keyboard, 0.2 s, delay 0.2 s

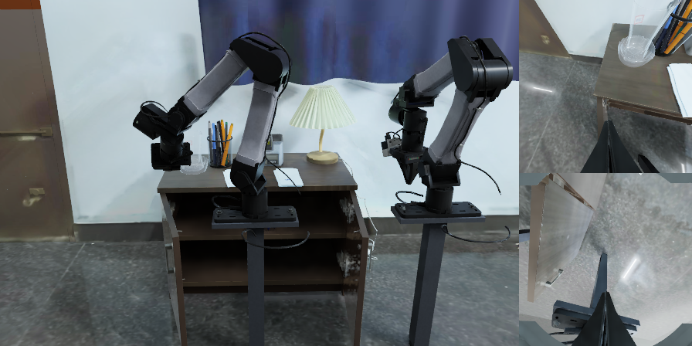R 412 466 1184, 0 100 -2, 91 1 41, 0. L -252 431 1204, -20 68 71, 97 5 23, 0. Camera 691, 0 35 94, 100 1 0

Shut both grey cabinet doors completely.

R> a15 f1 s5 e1 L> a6 f8 s13 k1 e2
